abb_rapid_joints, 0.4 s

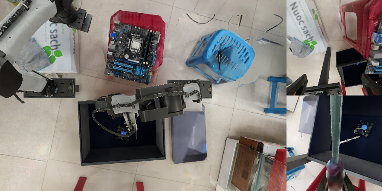R joints 100 127 65 -49 -24 -95, -112 -59 404, -34 -38 -86, -25 92 -31, 22. L joints -29 91 71 -71 0 -14, 239 179 590, -1 0 -100, -25 -97 0, 92. Camera -6 1 1354, -3 -11 -99, 1 -99 11
T_ROB_R: MoveAbsJ [99.8,126.9,64.8,-48.6,-23.6,-95.5], vmax, fine, tool0;
T_ROB_R: g_MoveTo 22.1;
T_ROB_L: MoveAbsJ [-28.5,91.2,71.3,-70.9,0.1,-14.3], vmax, fine, tool0;
T_ROB_L: g_MoveTo 92.0;

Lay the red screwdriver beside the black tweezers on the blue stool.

T_ROB_R: MoveAbsJ [79.9,106.6,61.0,-79.8,-33.2,-87.3], vmax, fine, tool0;
T_ROB_R: g_MoveTo 0.0;
T_ROB_L: g_MoveTo 92.9;
